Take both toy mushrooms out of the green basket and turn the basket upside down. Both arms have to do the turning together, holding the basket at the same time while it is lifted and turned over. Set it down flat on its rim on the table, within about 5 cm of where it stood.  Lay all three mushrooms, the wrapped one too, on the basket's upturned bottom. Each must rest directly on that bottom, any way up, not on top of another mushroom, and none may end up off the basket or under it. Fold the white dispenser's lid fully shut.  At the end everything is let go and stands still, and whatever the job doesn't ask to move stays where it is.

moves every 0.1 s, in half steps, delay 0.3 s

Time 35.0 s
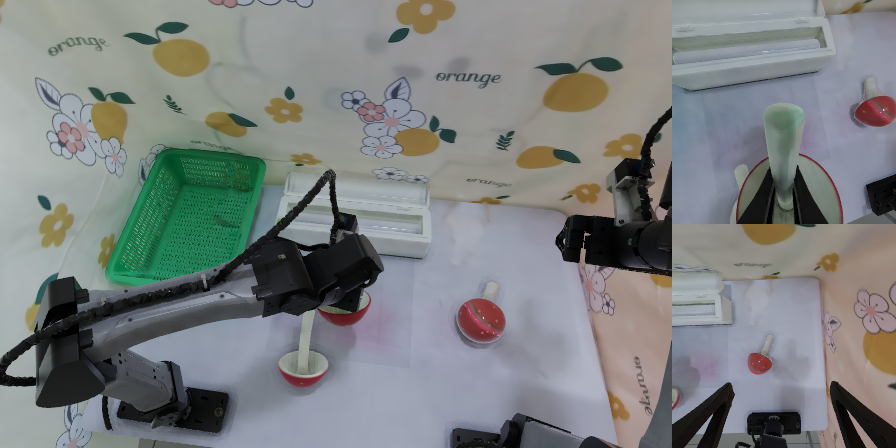C559 R596640325505588546599502486093 L506672321530586542593485466017

L543520465513486495490
L534512475511490496490
L537506480512488493490
L541504480513488491490
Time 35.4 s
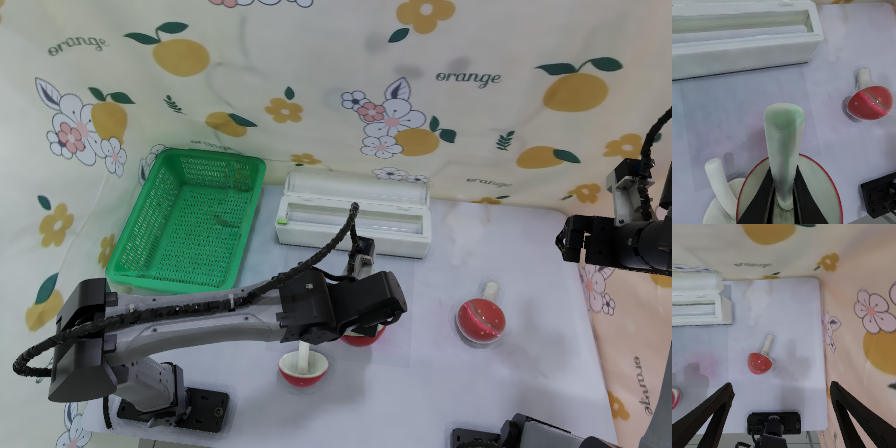C559 R596640325505588546599502486093 L511676315529585544593485467017

L554512469516488491490
L549536464514492492490
L536546478512490493490
L524548494511488494490
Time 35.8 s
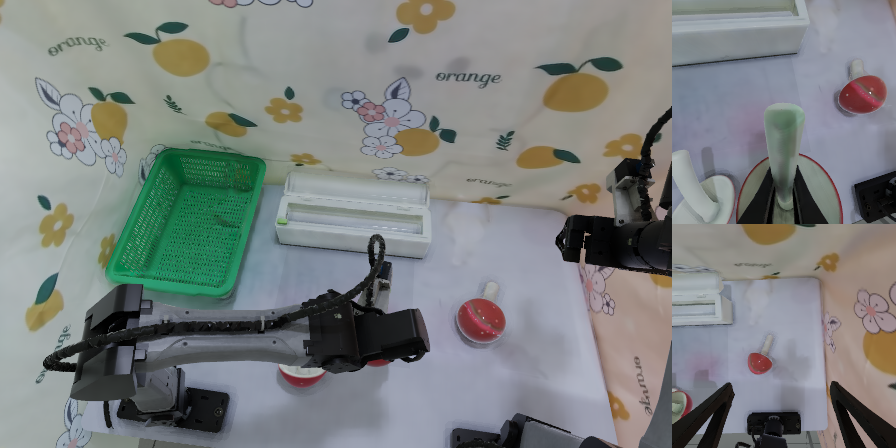C559 R596640325505588546599502486093 L520681306530584546593485467017

L509534504511490496490
L499536507511492499490
L492536511509494500490
L492536511509494500490
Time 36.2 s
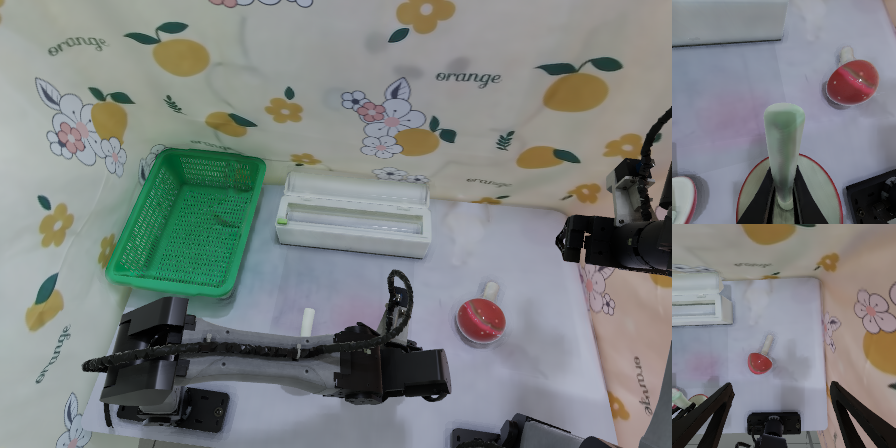C559 R596640325505588546599502486093 L527688299531582548593484467017

L491536512507494501490
L491530512507494501490
L491526512508494502490
L490526510508496502490
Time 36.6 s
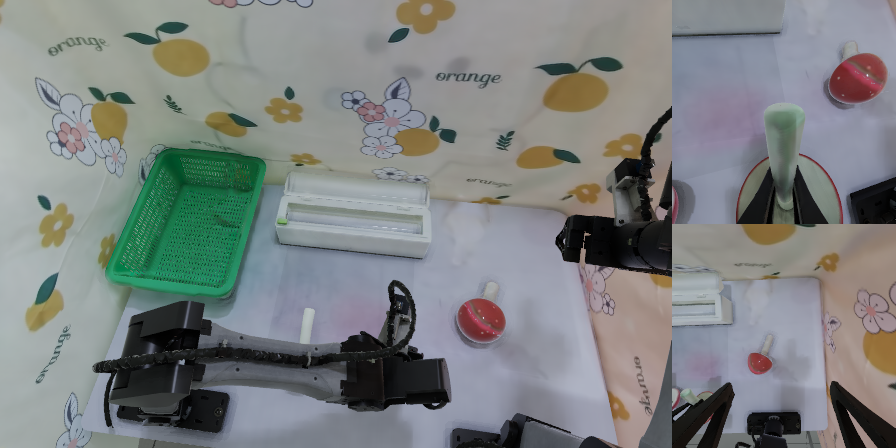C559 R596640325505588546599502486093 L528693299532581549593483468016

L490526510508496502490
L487528509508496502490
L486522512508496502490
L486516512509496504527
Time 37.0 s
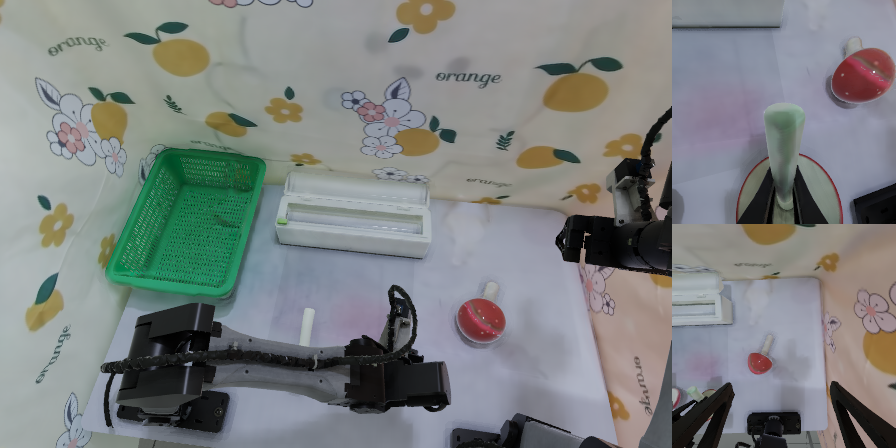C559 R596640325505588546599502486093 L529695299532581549593482469016

L484510513507496505527
L484508513507496505522
L484506513507496505500
L484508513507496505500
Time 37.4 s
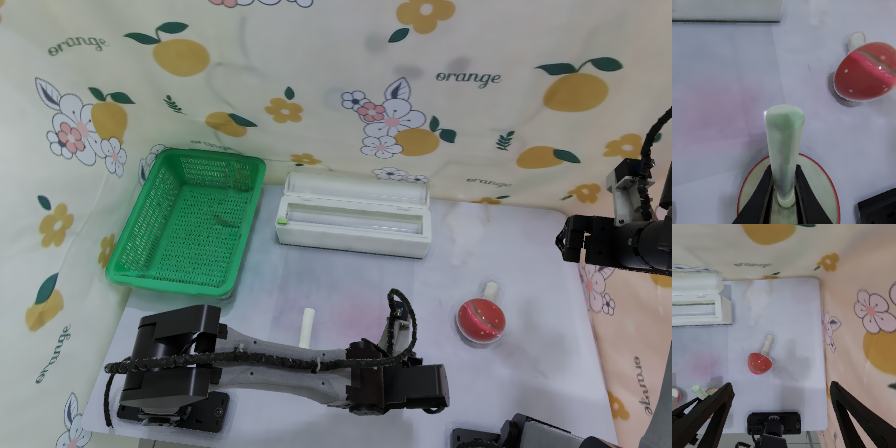C559 R596640325505588546599502486093 L529698298533581549593482468031

L485508510506496503500
L486508508505496504500
L491504505
hold
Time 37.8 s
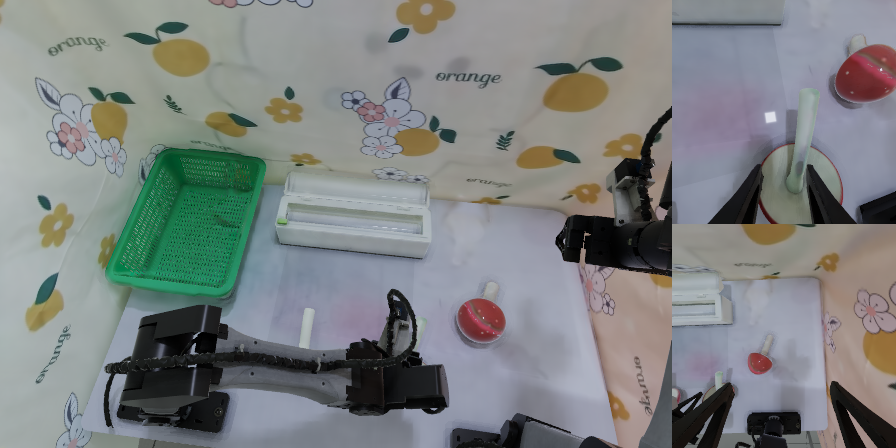C559 R596640325505588546599502486093 L529698299532580551593483469042

hold
hold
hold
R471506509502498508460 L499470498
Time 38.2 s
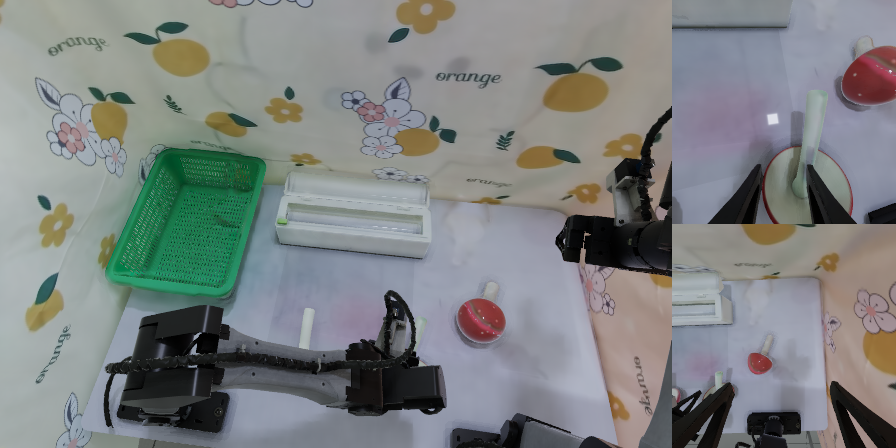C559 R596640325505588546599502486093 L528699300530579553594484470042

R443514517501496515460 L500440500
R419520526503496521460 L504410498
R436514521503498519477 L506416499
R437512523505502522486 L483416507500494496519
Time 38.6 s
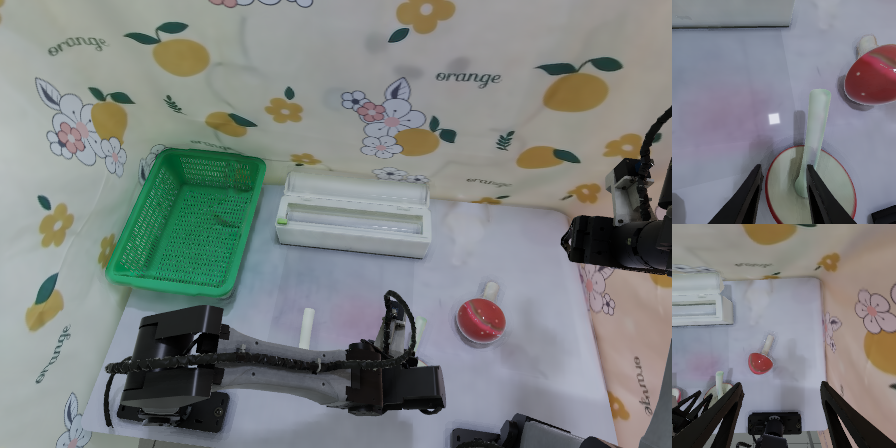C559 R596640325505588546599502486075 L527699300529580553594485470042

R432510526508502523500 L461420512500488496519
R412516530508500527500 L449414519500482496510
R434510525507500521500 L463422516501484493500
R435508526508502523500 L452438521501480493500
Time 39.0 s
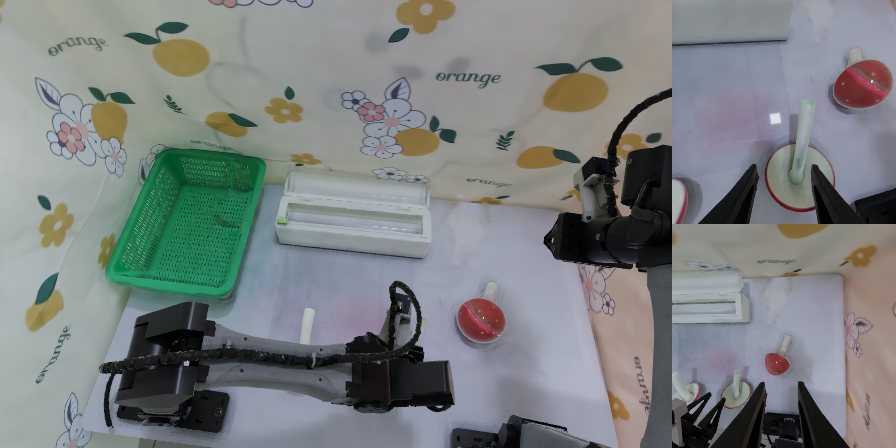C559 R584643328495589546599511490032 L527690300527580553595487471055

R429506529508502523500 L438458529502474495500
R412514532506498528500 L420466537503466496500
R435508526505500522500 L432474530501472497500
R436508528506502524500 L430476531502472499500
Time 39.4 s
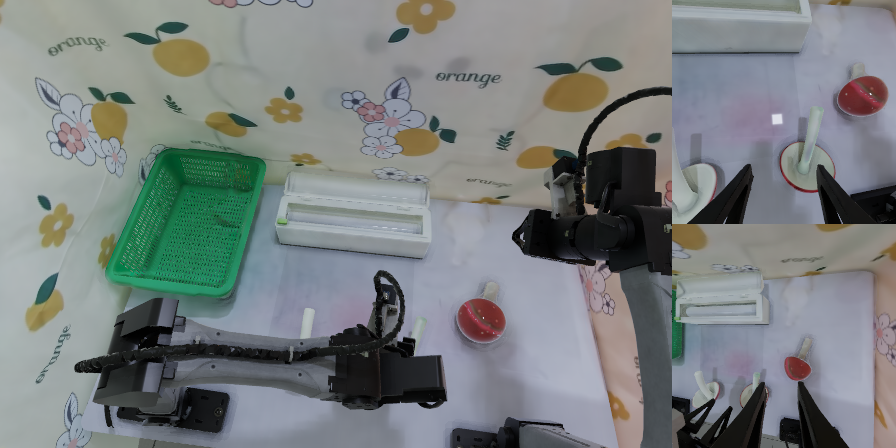C559 R573646331485587547597521492032 L521682301524580555597487478060

R427510533506502524500 L424478532502470499500
R410518535504498528500 L411478537502466499500
R432514530503500523500 L428478527503474496500
R434514534503500523500 L428476527503472496500
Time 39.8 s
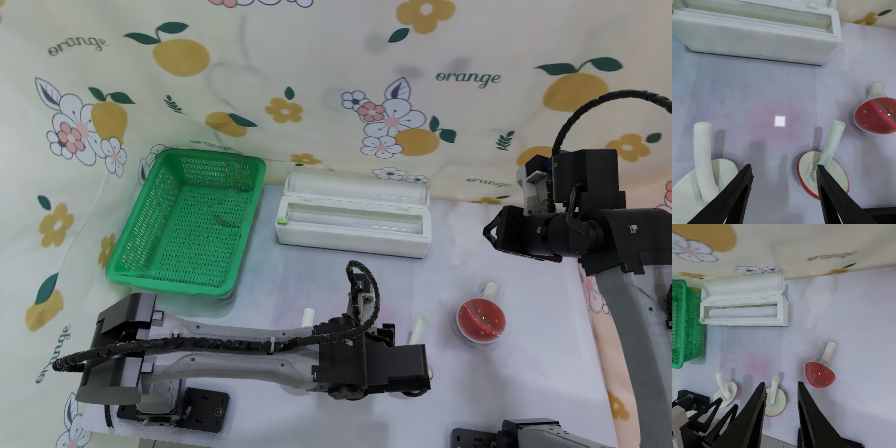C559 R563648334476584549595531494032 L512680306516580559599487492060

R428514535502500524500 L424478528504470498500
R411518537501496527500 L412480534502466499500
R430516531501498522500 L427480526502474499500
R430516531499498523500 L426480527502474499500
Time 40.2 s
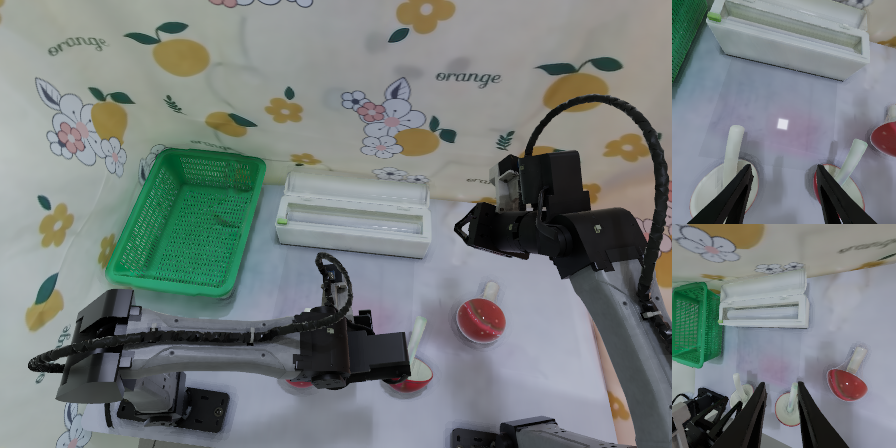C559 R552650338467581549591540496032 L502678310508579561599486505060

R424512532499498523500 L423480526502472499500
R407516534498494526500 L408482532503466501500
R428516527497496520500 L428484523503474501500
R430514527495496521500 L426484520501474502500
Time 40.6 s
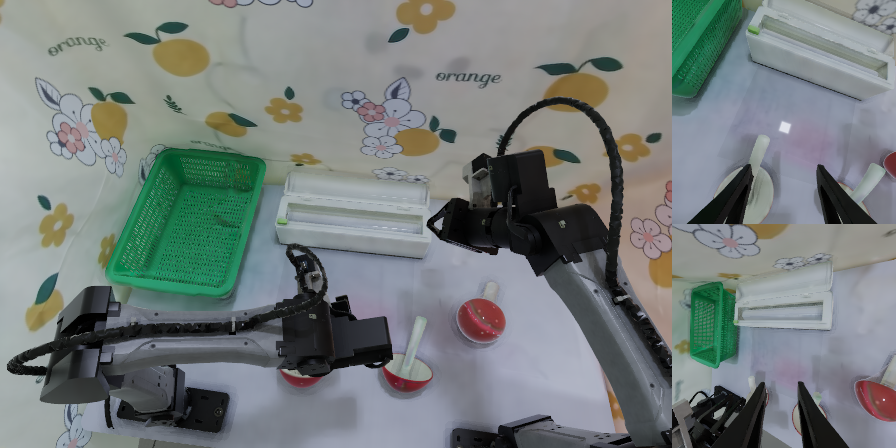C559 R541653341458577547587549497032 L492677314499579562597486519060

R425514529494494522500 L422486520501472502500
R408516532491492525500 L407486526501468502500
R426508527495492521500 L425486518501474502500
R425496529496492523500 L425488513502476504500
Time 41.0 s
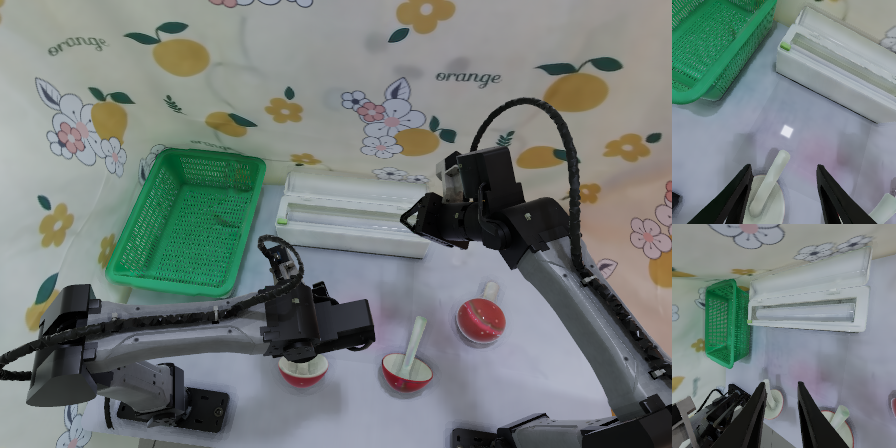C559 R530656345450574544582557498032 L482676318490578562593486533060

R419488531497492524500 L423492512502474504500
R404494536495490528500 L407494517502468504500
R423500526494490522500 L424490512501474502500
R425502525492490523500 L427490508501476502500
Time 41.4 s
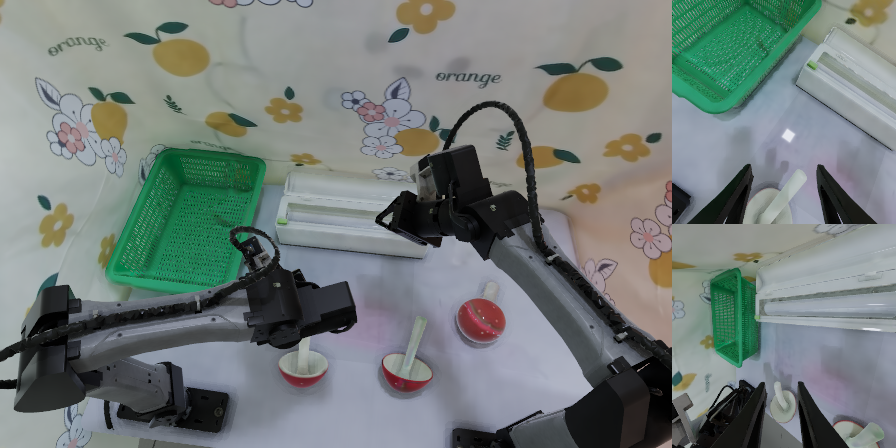C559 R520661348442573537577563496032 L472675322481578560588486545060

R420496525493490524500 L423494505502474504500
R403498530492488527500 L406498508500468504500
R423498521494490522500 L427496503500476504500
R423502521494490522500 L428496501500476504500
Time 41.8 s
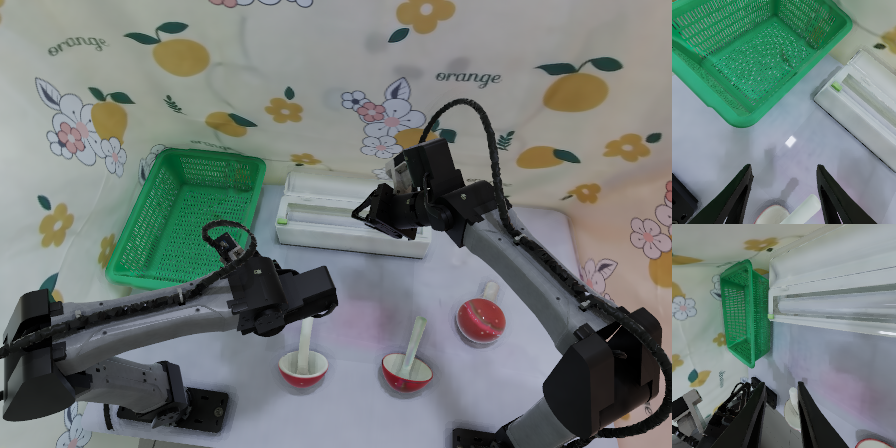C559 R509663352435569531572570496032 L461675324473577557581486558060

R419500523492490523500 L425500500500476504500
R404502529491488525500 L409502500500470504500
R423504521493490520500 L428498498500476504500
R425512518493490520500 L430498497502478504500
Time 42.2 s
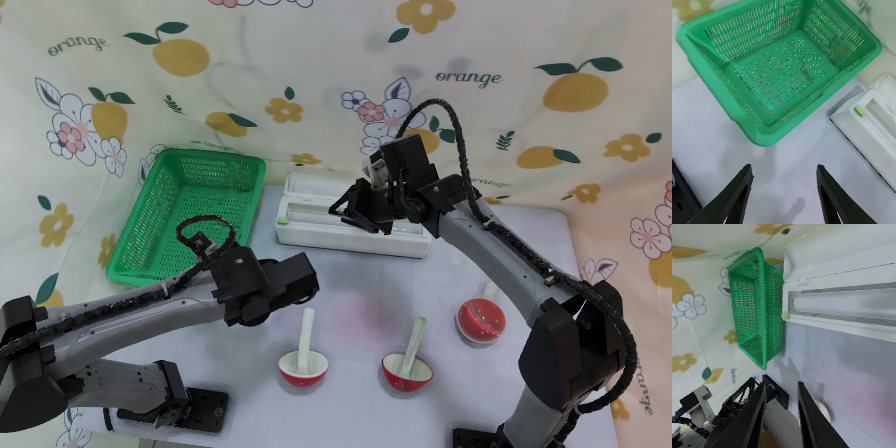C559 R498665355428565524565575494032 L451676326464577553572487568060

R423512521493490520500 L426502497500476504500
R409514529494490522500 L410506499500470504500
R426514520495492516500 L436500499501478502500
R432522517494492515500 L441500500501480502500
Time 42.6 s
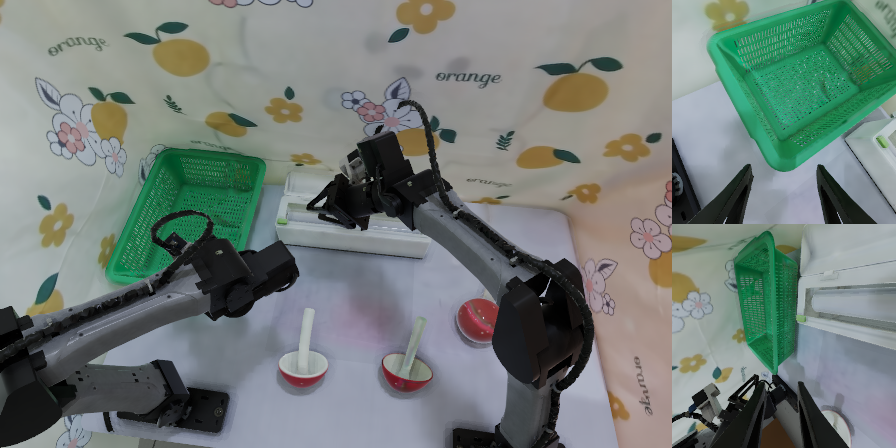C559 R489668358422560518560580493032 L442676327457576549563487576060

R432526521496494514500 L435502501499480503500
R421534531499494514500 L420506503500474504500
R436532521499494510500 L441504500500484504500
R439540517499496507500 L445502503499486503500
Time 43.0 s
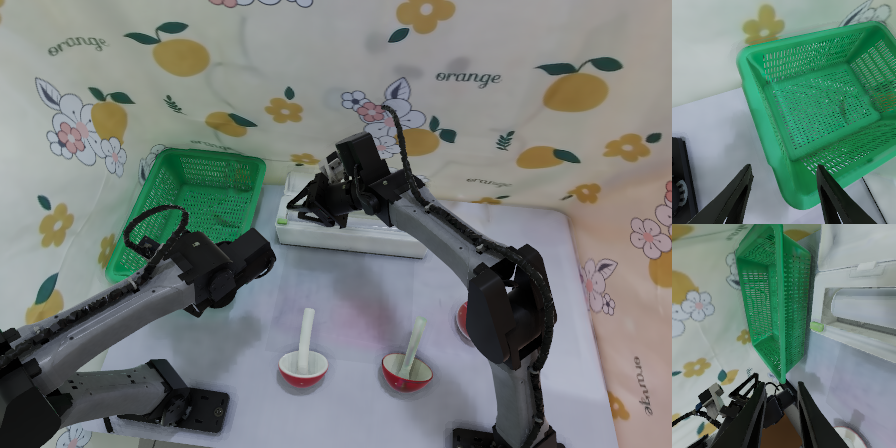C559 R477673362418555513555583491032 L429678327448575540548487587060

R440540519501498506500 L440504503501484502500
R436542525504498507500 L428504502501478502500
R445542521503498505500 L444502501501484502500
R465530515 L455500504499488503500
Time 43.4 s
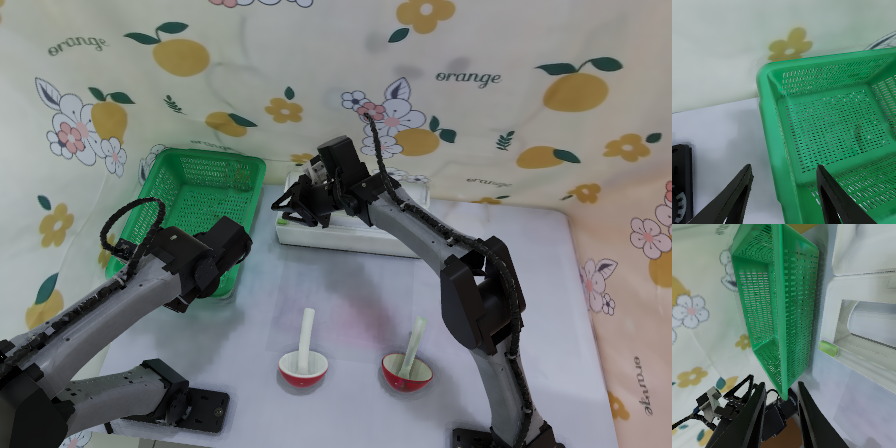C559 R468679366416553510552585490032 L419679328442575532535487593060

R481512511 L459502504499492503500
R487496509506500503500 L461502503499492503500
R487494509506500503500 L465502503499494503500
R489498508505500502500 L472500504499494503500
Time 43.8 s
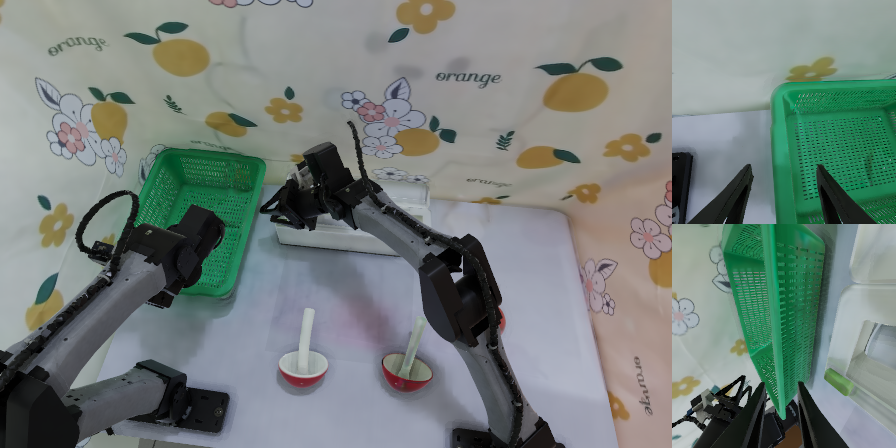C559 R462686367415552509551585490032 L409680328438574525523487596060

R488500507 L476500502
R490504503 L478502501499496503500
R493510499 L478502498499496503500
R495510498 L478500498499496503500
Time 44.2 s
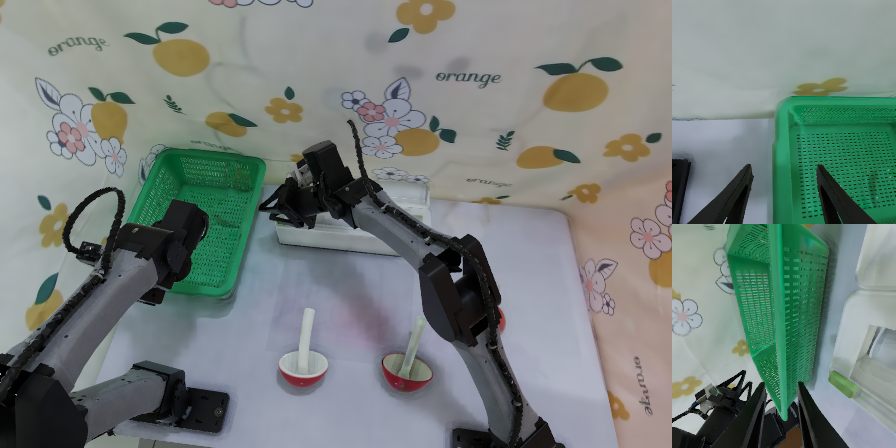C559 R462684368415551510551586491032 L404681329436574521517487598060

R497506499 L481500499
L486500499
R501496502 L493500499
R501494502 L495498498
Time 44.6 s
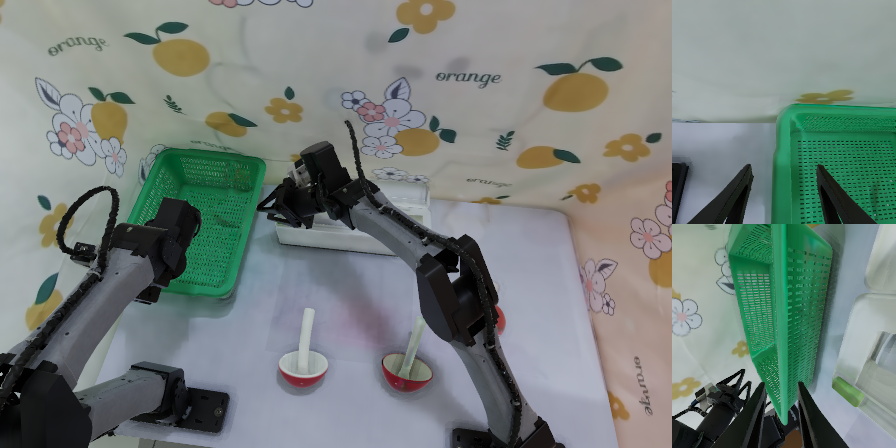C559 R461685368415551510551586492032 L401681329435573520514486598060

R501496502 L496498497
L496498497
L496498497
L496498497
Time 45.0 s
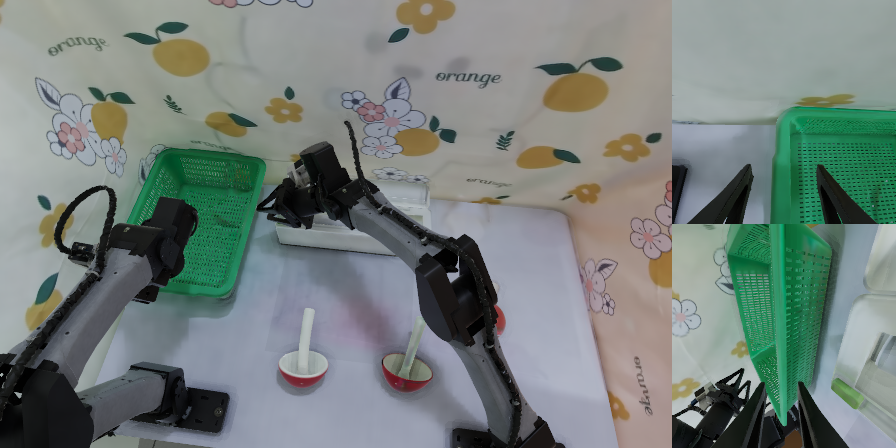C559 R460685369415551510551586492032 L400681329435573519514486598060

hold
hold
hold
hold
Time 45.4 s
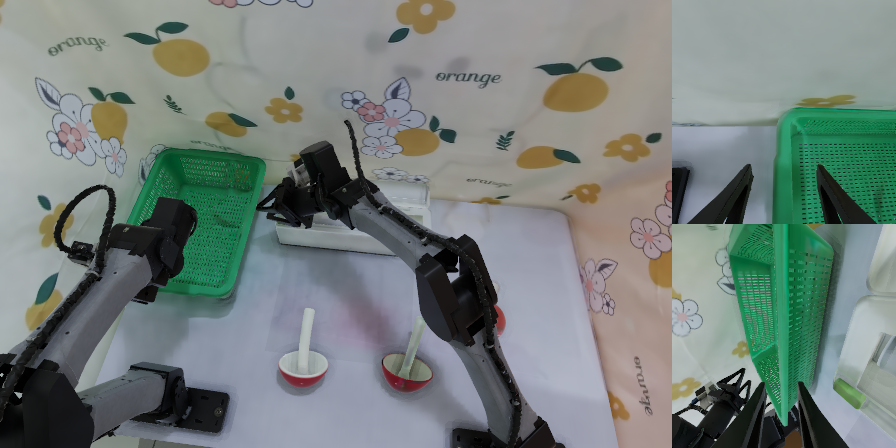C559 R460685369415551511550586492032 L400681329434573519514488598060

hold
hold
R483512502 L501524502
R469520506 L501544502
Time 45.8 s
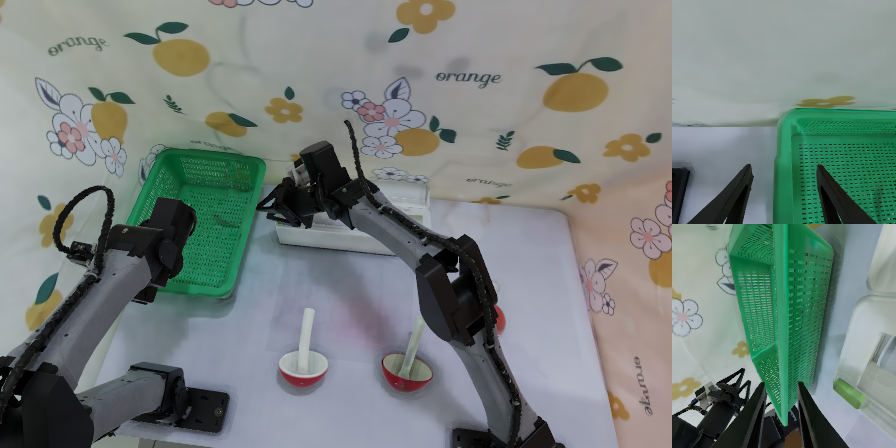C559 R460685369415551511550586492032 L400681329434573519515487598060

R460528506 L500554504
R470528496 L502538508
R476526493495502498500 L503530514
R478518498495504498500 L503526514
R480514504496504500500 L501530511
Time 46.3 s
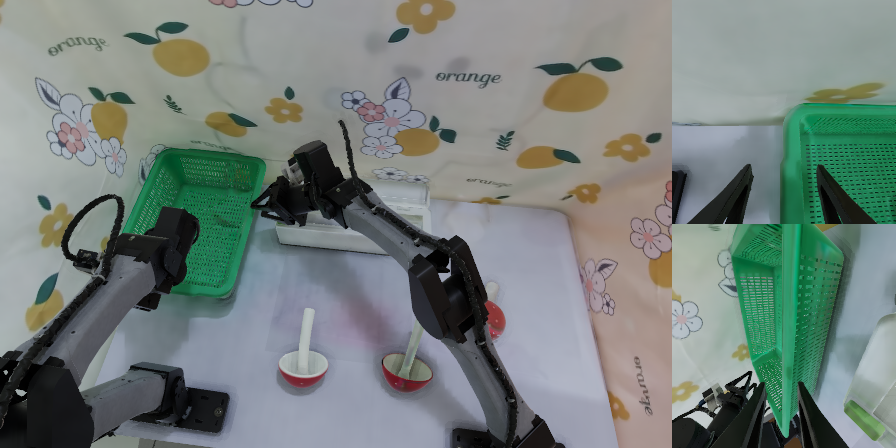C559 R456687370414550511550587494032 L400687328434573518515489598060

R480514504 L502528508
R481516499495504498500 L503522510
R483516498495504498500 L503520510
R483516498 L502520508
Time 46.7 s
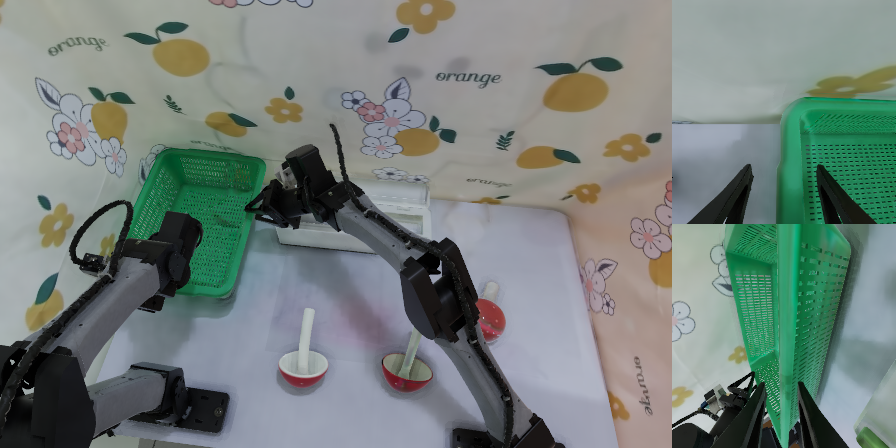C559 R453689371414550511550587494032 L400691329434573519515488598060

R483516498 L501522506
R487514498 L502518504
R494512497496502497469 L502512504500502500460
R497510495496502497469 L502506504500502500460
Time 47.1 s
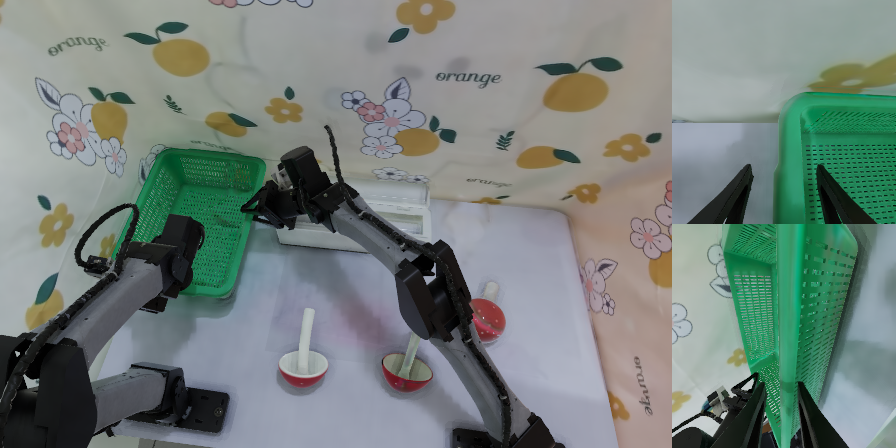C559 R451690371414550511549587494032 L400694329434573519515487598060

R497508495496502497487 L502504504500502500460
R498506496496502497489 L501504497496500500479
R498506496497502499489 L502504495496502500482
R498506496497502499489 L502504495493502499482
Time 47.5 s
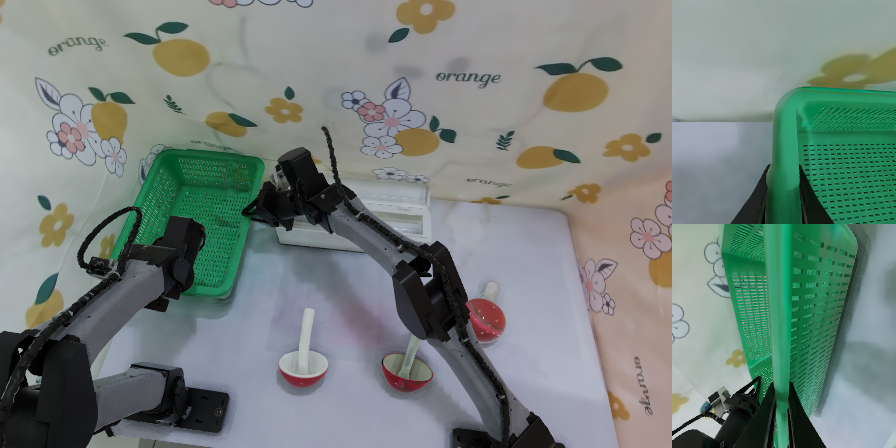C559 R450691371414550511550587494012 L400696330434573521515485598021

R498506496 L502504495493502499482
R498506496 L500504496494502501490
R498506496 L502504495494502501490
R498506496 L502504495494502501490
R498506496 L500504496494502501490
R498506496 L499504494493500499490
R498506496 L499502494495502498490
R500504496 L502502495495502498490
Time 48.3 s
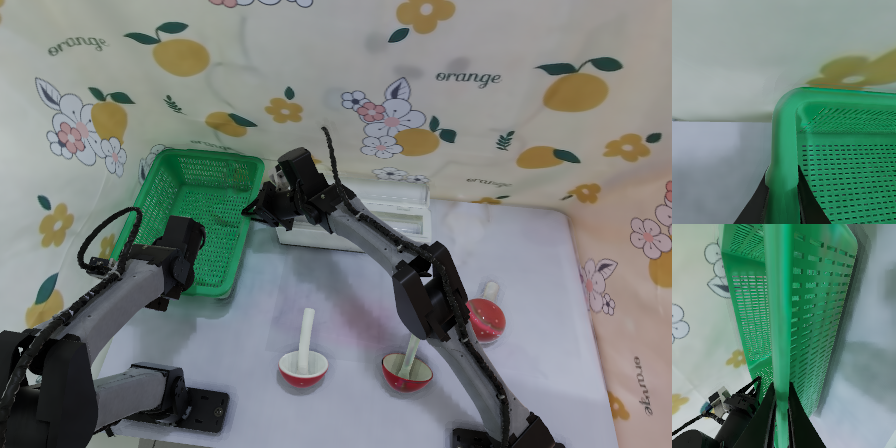C559 R450691371414550511550587493012 L400696331434572521514484598019

R500504496 L503502494495502498490
R500504496 L503502494495502498490
R500504496 L502502495
R501504497 L501504493
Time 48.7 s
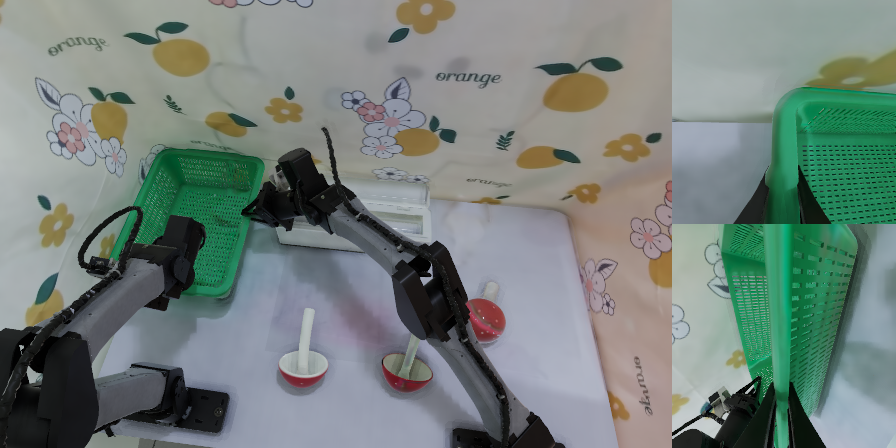C559 R449691371414550511549587493012 L399696331434572521514484598019

R501504497 L502504495
R501504497 L503504494
R501502497 L503504494
R501504497 L502504495
